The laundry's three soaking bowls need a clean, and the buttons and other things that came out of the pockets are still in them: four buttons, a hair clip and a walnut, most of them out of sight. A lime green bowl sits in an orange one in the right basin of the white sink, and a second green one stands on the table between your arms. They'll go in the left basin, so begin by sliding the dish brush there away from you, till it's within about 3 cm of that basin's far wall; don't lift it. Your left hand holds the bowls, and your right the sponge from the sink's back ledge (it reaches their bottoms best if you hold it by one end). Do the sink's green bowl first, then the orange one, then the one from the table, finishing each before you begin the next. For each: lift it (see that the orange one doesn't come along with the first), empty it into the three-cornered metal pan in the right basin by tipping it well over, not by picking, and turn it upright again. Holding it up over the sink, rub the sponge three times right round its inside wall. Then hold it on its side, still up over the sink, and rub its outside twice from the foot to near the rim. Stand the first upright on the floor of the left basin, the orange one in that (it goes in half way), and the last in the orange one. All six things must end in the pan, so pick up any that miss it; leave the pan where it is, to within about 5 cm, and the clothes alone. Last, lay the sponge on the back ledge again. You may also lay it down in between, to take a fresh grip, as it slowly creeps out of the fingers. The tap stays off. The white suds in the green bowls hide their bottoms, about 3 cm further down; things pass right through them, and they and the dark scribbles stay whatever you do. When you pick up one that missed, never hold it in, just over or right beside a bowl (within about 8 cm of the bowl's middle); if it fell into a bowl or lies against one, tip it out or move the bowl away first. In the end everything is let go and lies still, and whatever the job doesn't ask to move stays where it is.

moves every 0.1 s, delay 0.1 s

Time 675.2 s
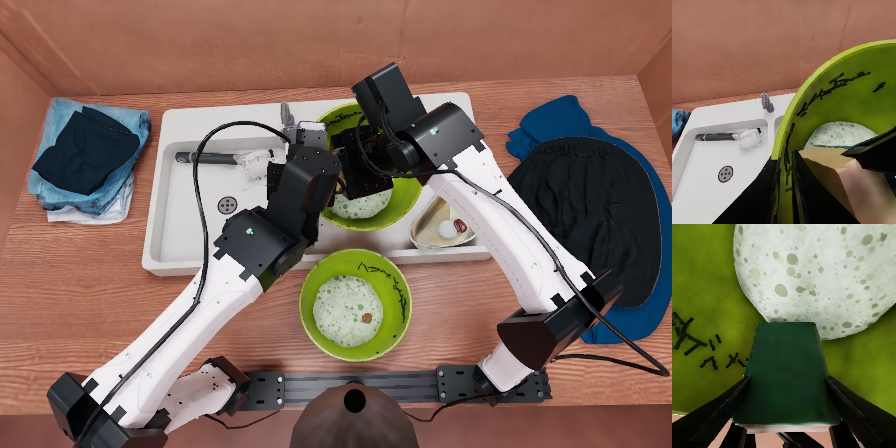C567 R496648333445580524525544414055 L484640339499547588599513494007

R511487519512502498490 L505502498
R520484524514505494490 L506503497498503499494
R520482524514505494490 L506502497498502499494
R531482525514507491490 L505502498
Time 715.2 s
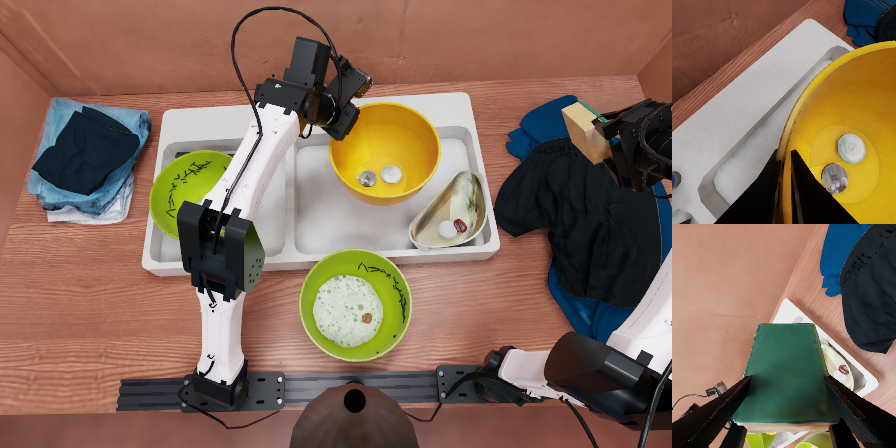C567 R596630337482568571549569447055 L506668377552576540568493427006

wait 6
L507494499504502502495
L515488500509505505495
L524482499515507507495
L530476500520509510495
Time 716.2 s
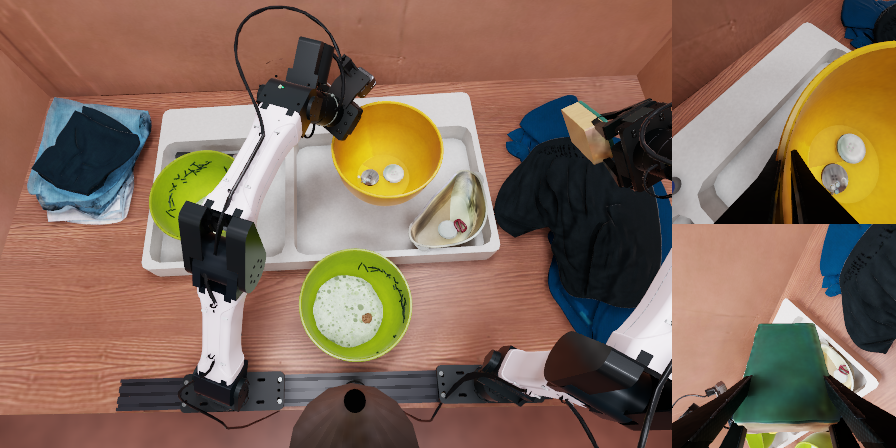C567 R596630337482568571549569447055 L509667377552574542566496425006

L531471499522509511495
L528469497523508512495
L527463499526508512495
L526460498527508512495
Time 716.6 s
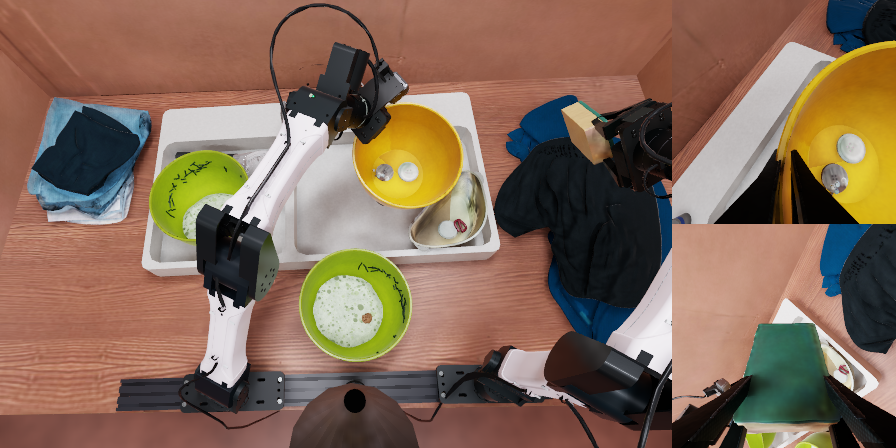C567 R596630337482568571549569447055 L520665376552571548557513419006

L525461495526508513495
L524464494526507513495
L524465494526507513495
L524466493527507513495
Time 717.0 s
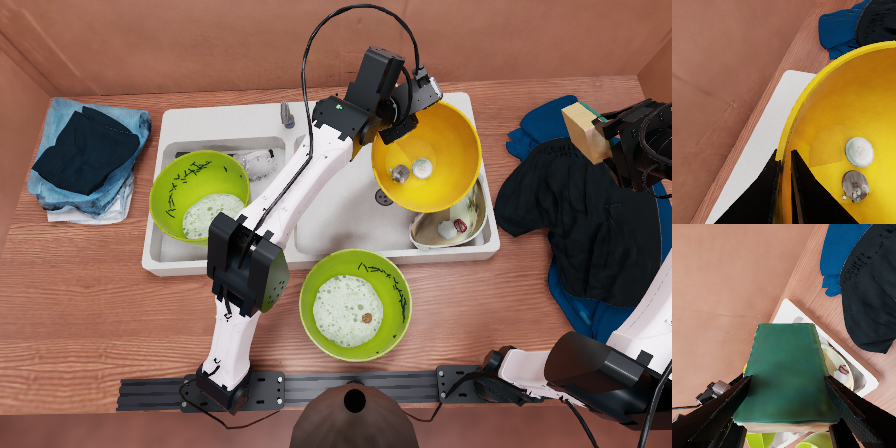C567 R596630337482568571549569447055 L532657374552563557544537418006

L523469491526506514495
L522472490526506514495
L522474489526506514495
L521475489526506514495
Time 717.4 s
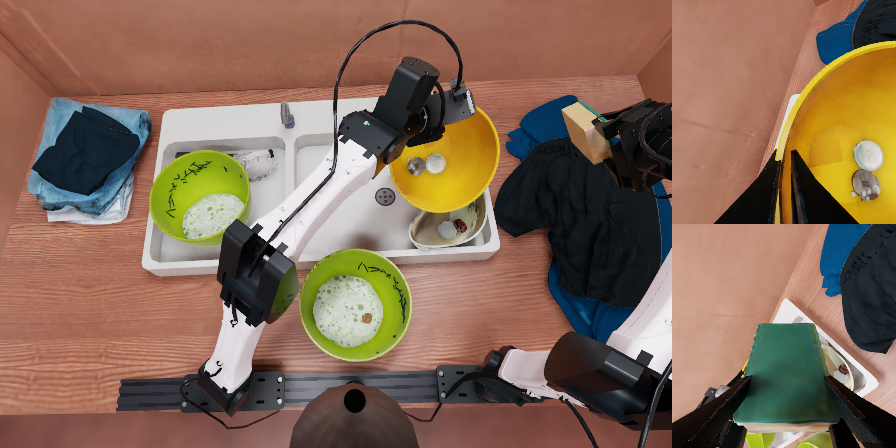C567 R596630337482568571549569447055 L546651371555552566529562427006

L520476488526506514495
L520476487526505513495
L518479485526505513495
L516481484526505513495
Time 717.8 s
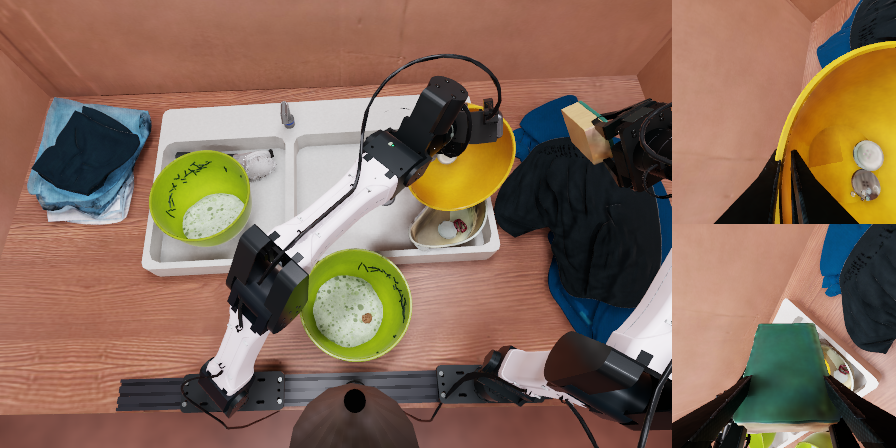C567 R596630337482568571549569447055 L557649366558541570514580442006

L512484480526505512495
L508484477527505510495
L503485472526504509495
L500485469526504508495
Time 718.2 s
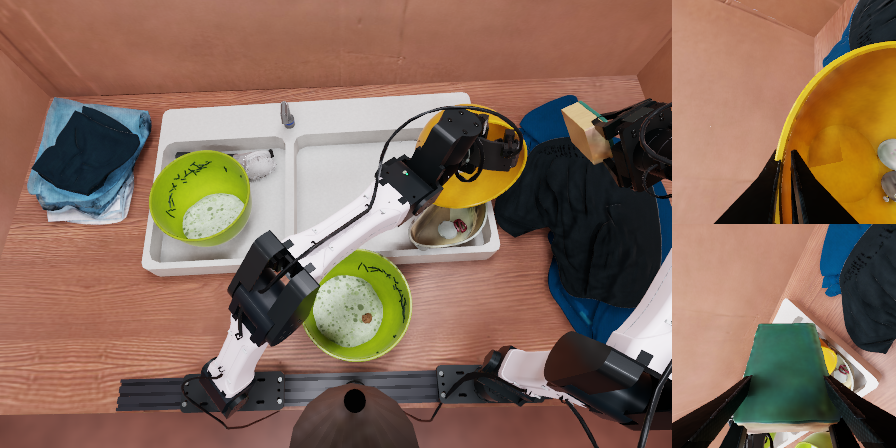C567 R596630337482568571549569447055 L564649358564527572503593462006

L497484468525504507495
L496484468525504506495
L494486469524503505495
L494488468524503504495
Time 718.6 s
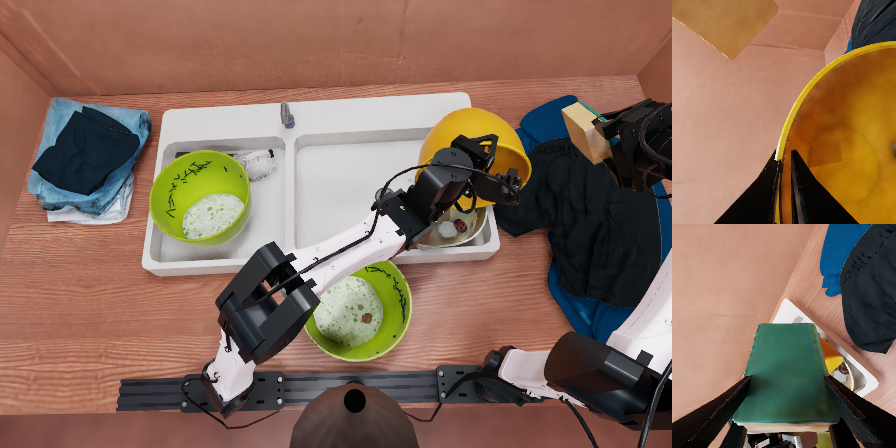C567 R596630337482568571549569447055 L566648347570511570498599486006

L494490468523503503495
L493492468523503503495
L492493468523504503495
L492494467523505502495
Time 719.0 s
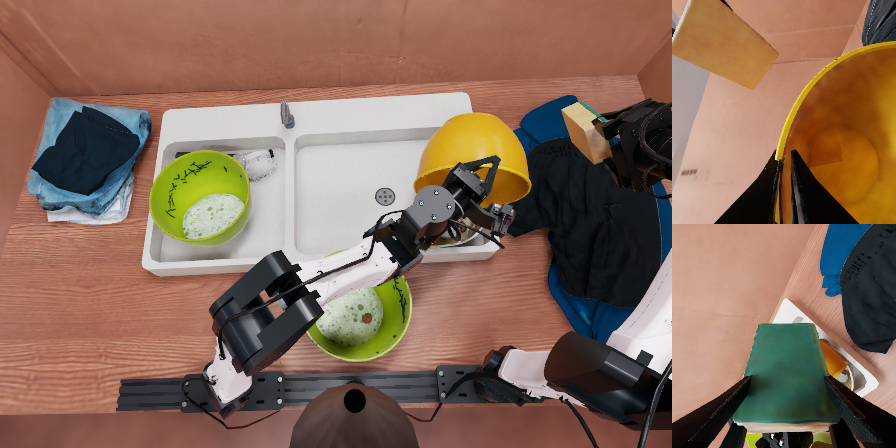C567 R596630337482568571549569447055 L565649337575495566499600509006

L491496468522505501495
L492497470520504501495
L494498478516503502495
L495499482514502502495
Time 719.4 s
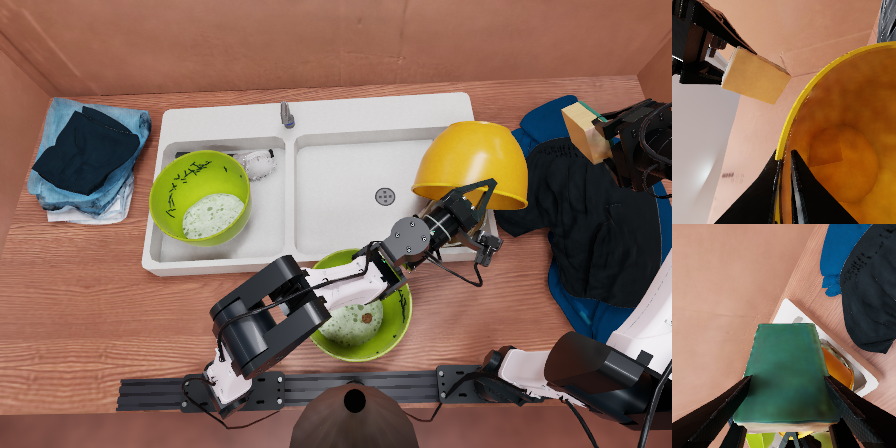C567 R596630337482568571549569447055 L563649327579481558502596529006

L495500486512501501495
L496503487511500501495
L498507490509500502495
L499510492506500503495
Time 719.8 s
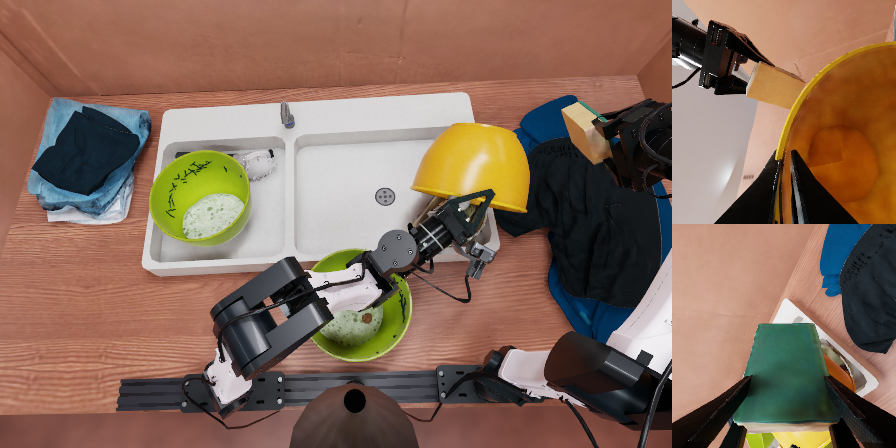C567 R596630337482568571549569447055 L561647322581472552506591540006

L500514494505500503495
L499515495505499503495
L500515495505499502495
L501518497504499503495
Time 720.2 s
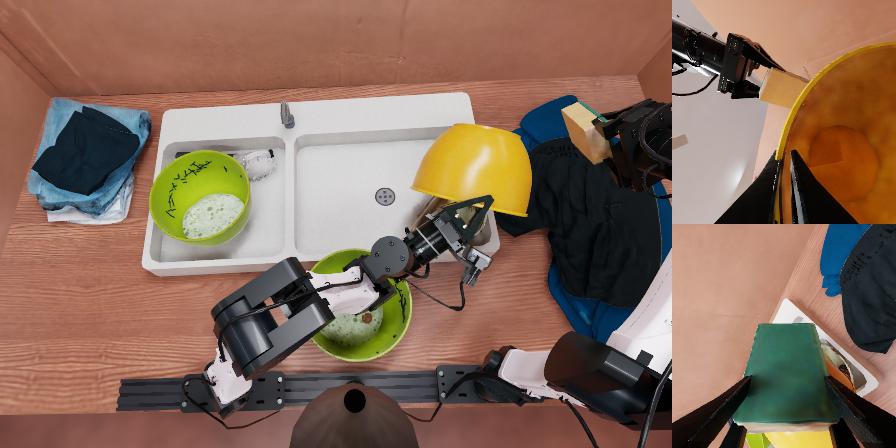C567 R596630337482568571549569447055 L559646319581467548509588546006

L502519499502498504495
L503517501501498504495
L502514502500497504495
L502513502500497503495
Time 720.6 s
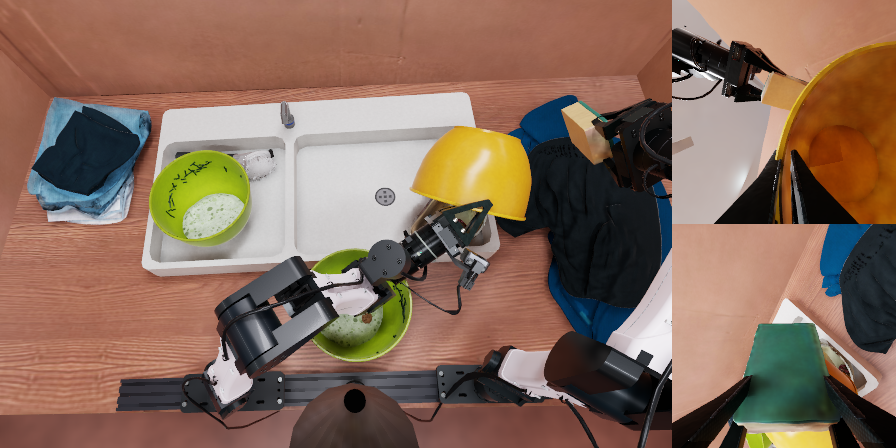C567 R596630337482568571549569447055 L559648317582466546509587548006

L502513503500497503495
L502512503500497503495
L500508503
L499502503
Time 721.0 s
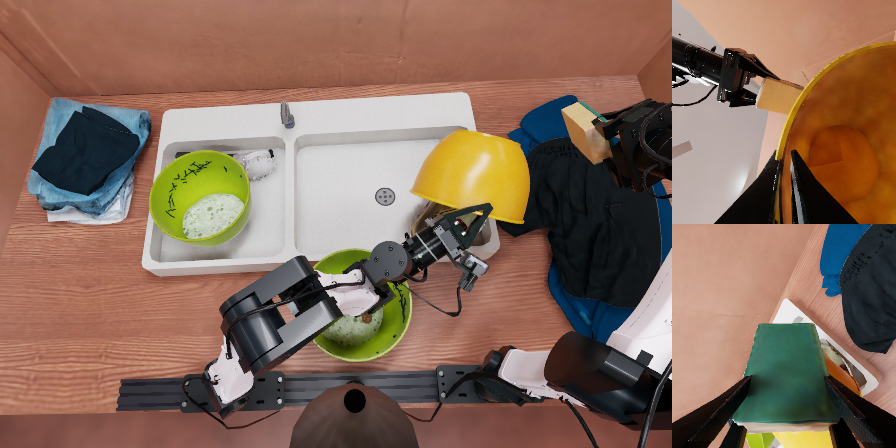C567 R596630337482568571549569447055 L560651317583468546506587549006

L499500502
hold
hold
hold
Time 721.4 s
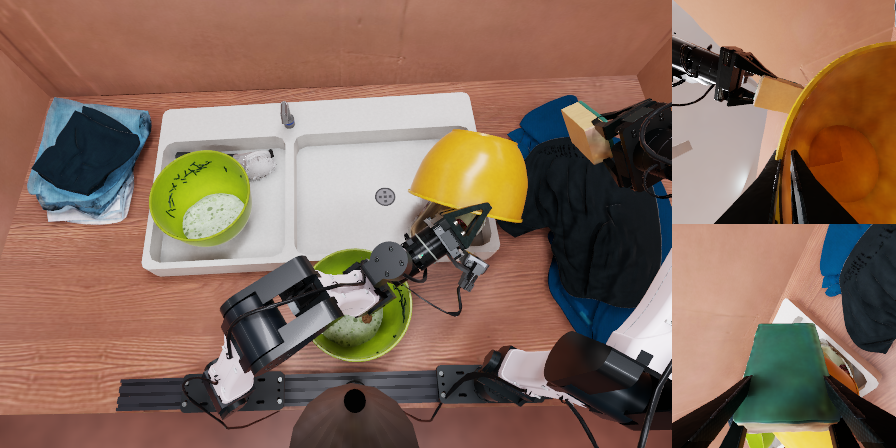C567 R596630337482568571549569447055 L560651318582468548505587549006

hold
hold
L503495507495499501495
L506490514491497501495
L507476523487495500495
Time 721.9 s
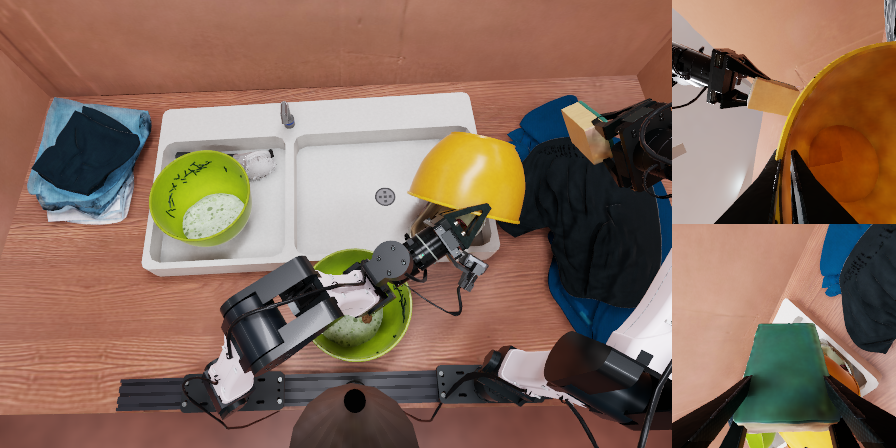C567 R596630337482568571549569447055 L561655319583475549500589545006

L506452527487493494495
L502447532484491492495
L500444535483490491495
L498442537483489489495
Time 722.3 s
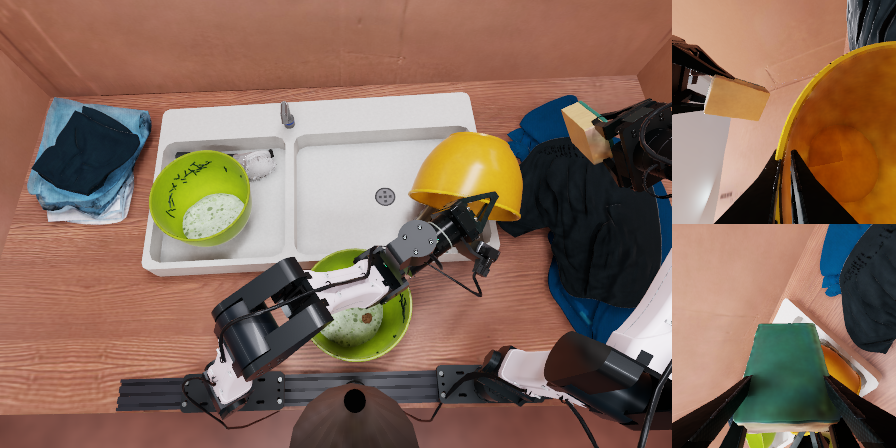C567 R596630337482568571549569447055 L566656326582494558488595527006

L495439540484488488495
L491440541484487486495
L490443541484487486495
L488450540484487486495
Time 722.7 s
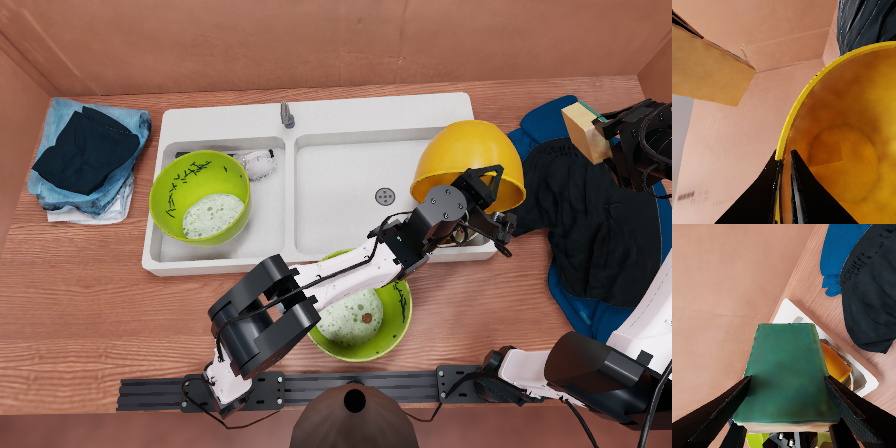C567 R596630337482568571549569447055 L568651337574509566484599505006

L488458539484488486495
L484467534484487485495
L480477529484486484495
L474483521485485483495
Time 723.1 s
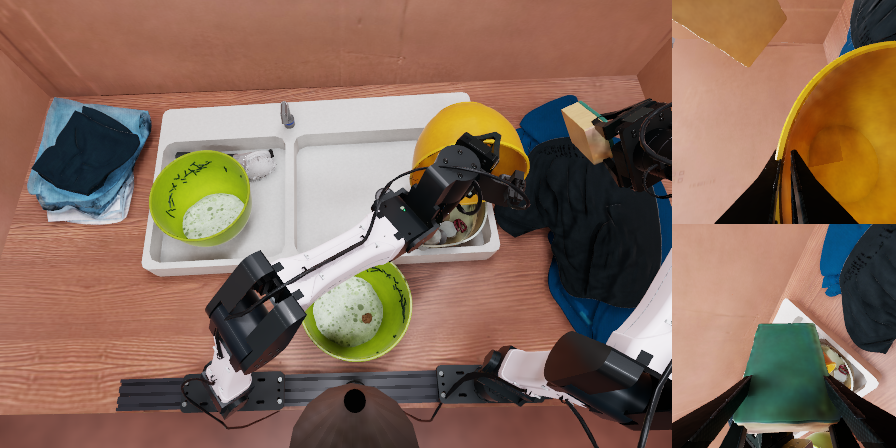C567 R596630337482568571549569447055 L564643347566517573491599486006

L470482517486484482495
L465478513487483480495
L459474510488483479495
L454470506488482478495
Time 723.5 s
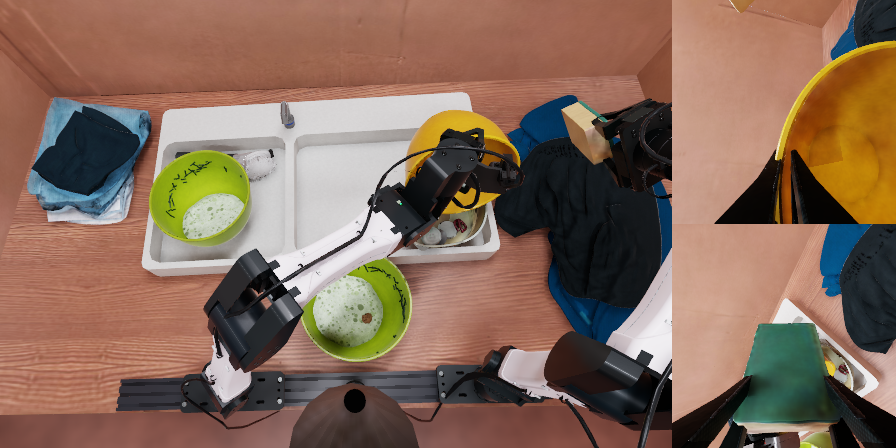C567 R596630337482568571549569447055 L558646351557523579503595470006

L451467504489482478495
L451466503490481477495
L451469502490481477495
L452474502489481478495
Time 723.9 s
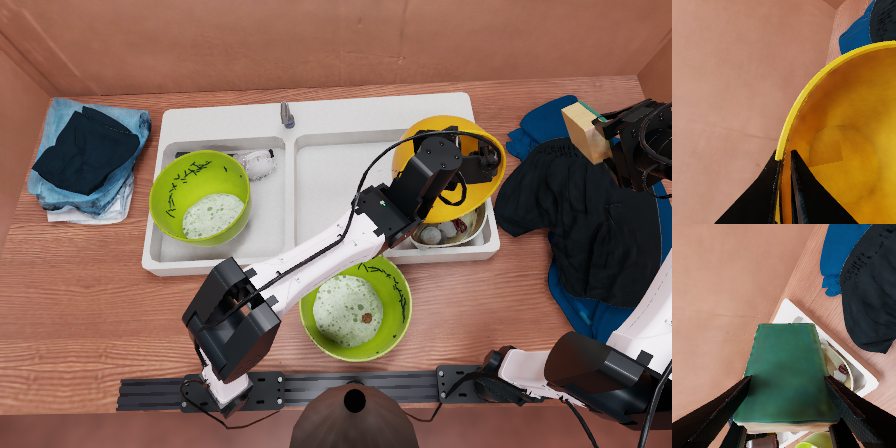C567 R596630337482568571549569447055 L547645351547526584522589460006

L451477502489481478495
R497500499 L451478501490481478495
R495500499 L451478500490481477495
R483499496498500502490 L452479498491481477495
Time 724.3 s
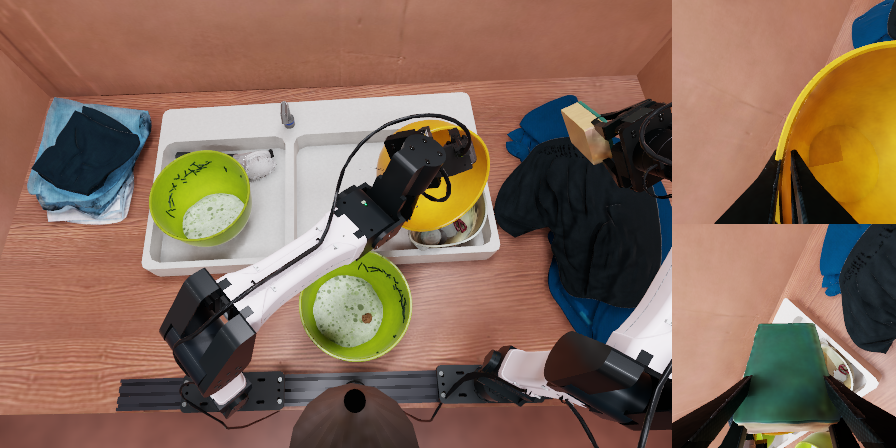C567 R596630337482568571549569446055 L535645352536533587540579453006

R471496494496500503490 L452480497491481477495
R460495491495500503490 L455481497492482479495
R458492488495501503490 L459482497493483480495
R463491487496502502490 L464482497494485481495
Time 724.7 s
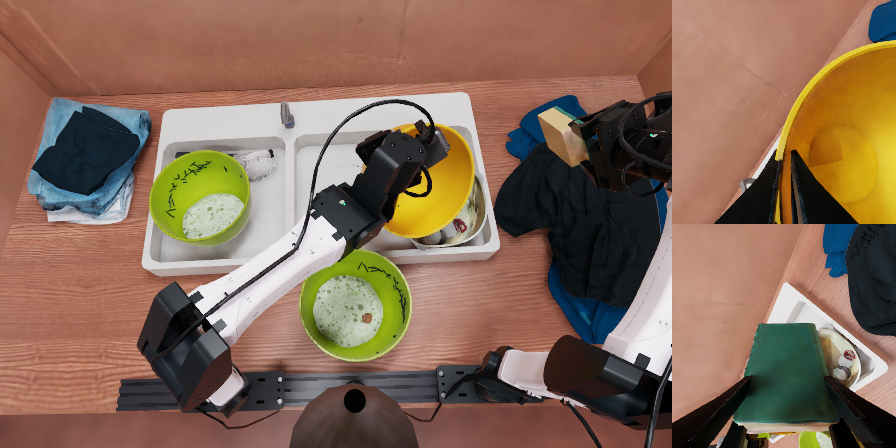C567 R588632337476571567547568444055 L525645351528539588555568452006

R464492487495503502490 L466484496495486482495
R463493488494504503490 L465485496495486482495
R463493488494504503490 L466486496495486483495
R464490488495504503490 L466486495495486483495
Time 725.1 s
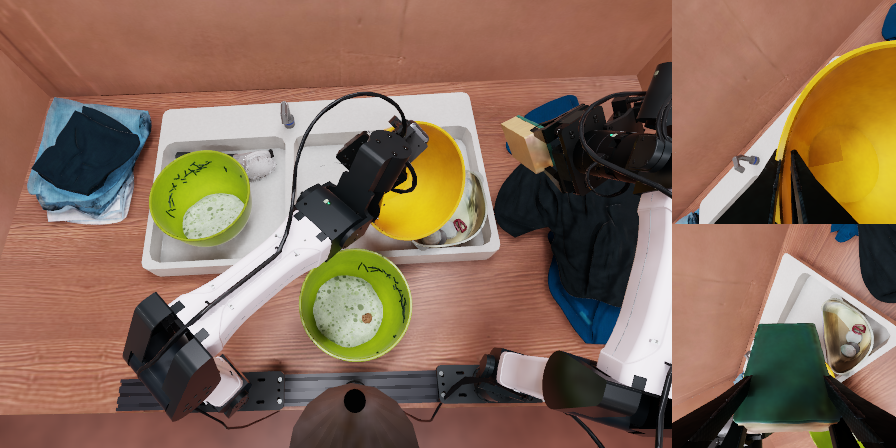C567 R572632334470575559545566440055 L515646350521545587569556455006

R464487488496505502490 L466486494495486483495
R464484489498505502490 L467487494495486484495
R465483490498505502490 L467487494495486483495
R465484489498505503490 L468489493495486483495
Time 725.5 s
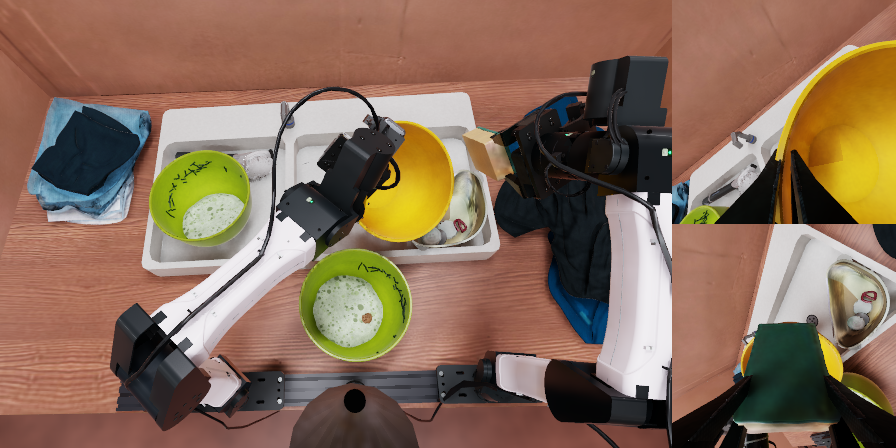C567 R557632331465578552542562434055 L507647348514551585579546459006

R466484490498505503490 L469490492495487483495
R465487491497505504490 L471490491495487483495
R464488493496506504490 L472491491495487483495
R465491495495506504490 L473492491495488483495
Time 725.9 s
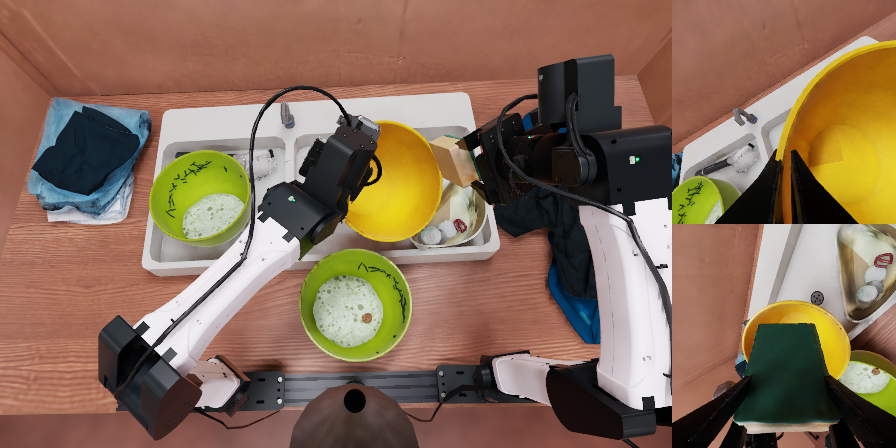C567 R544630327461579548540561432055 L499648347509556583586537465006

R465493496495506503490 L473493490495488483495
R464494496495505503490 L473494489494487483495
R465493496496505504490 L474494489494488483495
R465497496496505504490 L474495488494487483495
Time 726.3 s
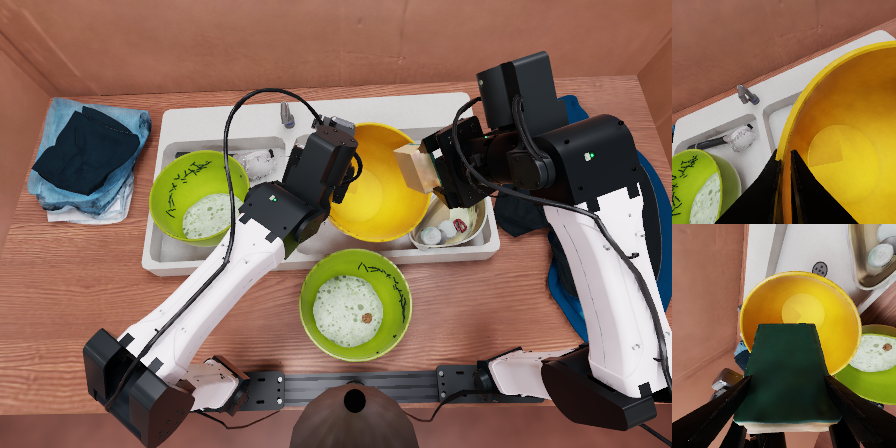C567 R528630324457581540538557427055 L490650344505563578593525474006

R467499496496505504490 L476496488495488483495
R470498498497505504490 L479497488496488484495
R480496501499505503490 L484495491497491487495
R484496502501504502490 L485496491497491488495
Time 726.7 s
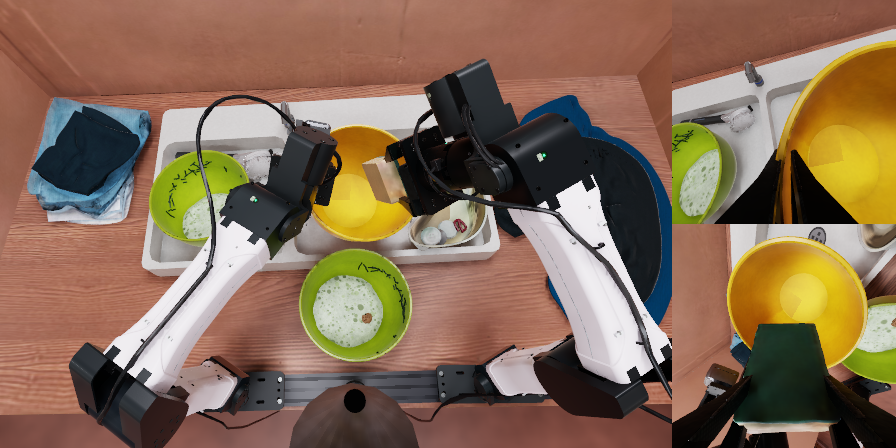C567 R517632321454582533535551422055 L484652341503568574597514482006

R485495503502504502490 L485497491497492488495
R486497502501503501490 L485498491498492488495
R488500502 L486497491498492489495
R490499503501502500490 L488496492498493490495
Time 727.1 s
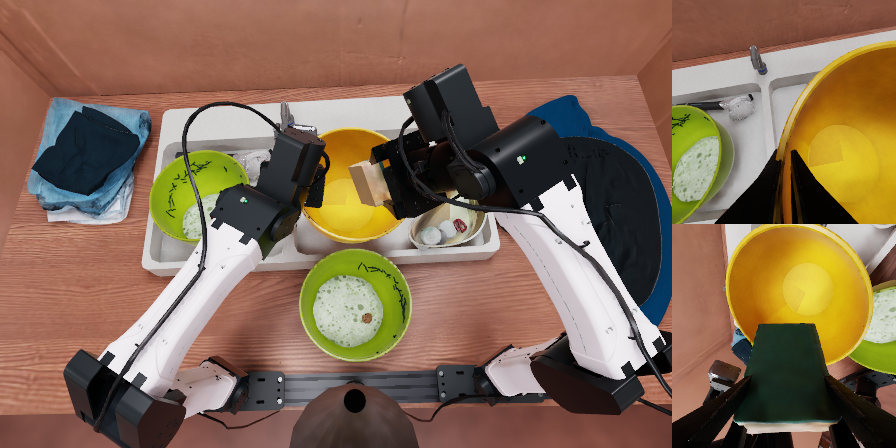C567 R512633320452582532533551420055 L480655340503571571599508488006

R493497504502502500490 L491494493500495492495
R495497504503502500490 L492494493500495492495
R495497504503502500490 L491495493500495492495
R496498503 L489495494499494492495
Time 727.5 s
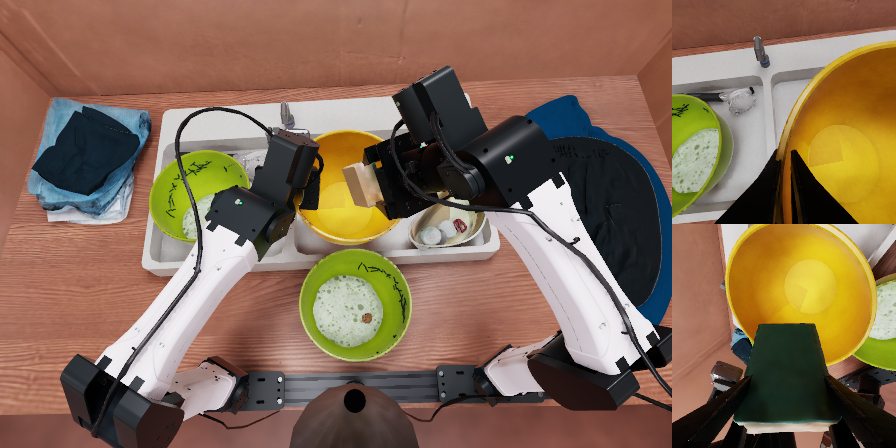C567 R509633321451581532531550419055 L478656338503572569600504491006

R497499502 L489496493499494492495
R498500503 L492494494500495493495
R499500503 L494493495501496494495
R500500503 L495491496501497494495
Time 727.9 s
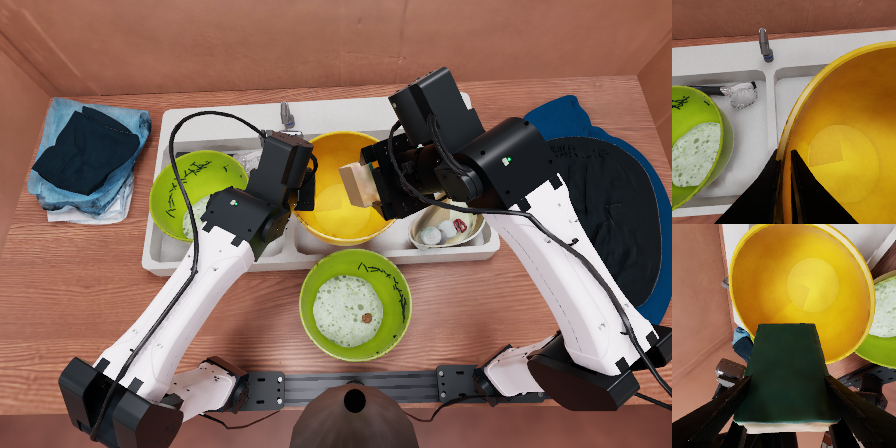C567 R508633320451581532531551419055 L476657338502574568600502494006

R500500503 L495491496501497494495
R500500503 L495491496501497495495
R500500503 L496491496502497495495
R500500502 L497492497502498496495
